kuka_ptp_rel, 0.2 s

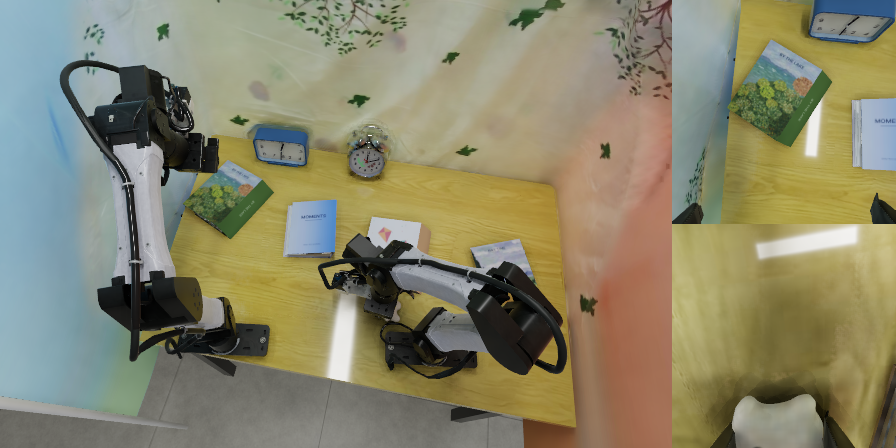R joints 49 70 28 -50 1 -27, 98 -120 16, 0 -1 -100, 97 -24 0, 44. L joints 12 78 98 -85 6 11, 274 276 310, 45 1 -89, 1 -100 0, 92. Camera -199 -29 952, 48 2 -88, 5 -100 0

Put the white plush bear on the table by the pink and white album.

R: PTP_REL {A1 -0.05, A2 -0.10, A3 0.11, A4 -0.13, A5 0.00, A6 -0.07}
R: GRIP(41.3)
